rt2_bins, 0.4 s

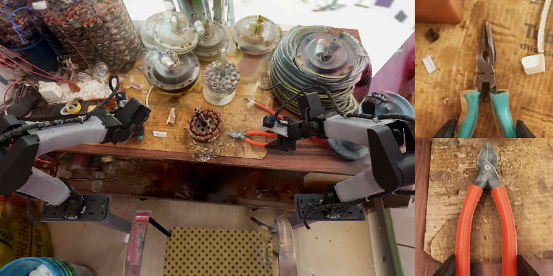R 230 -226 26, 10 66 -75, 99 -16 -1, 54. L 275 249 39, 51 12 -85, 20 -98 -2, 57. Camera -149 -19 909, 40 0 -92, 0 -100 -1

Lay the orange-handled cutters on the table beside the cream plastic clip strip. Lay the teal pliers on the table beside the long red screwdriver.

0 117 122 159 127 129 129 220 106 162 158 127 127 105 209
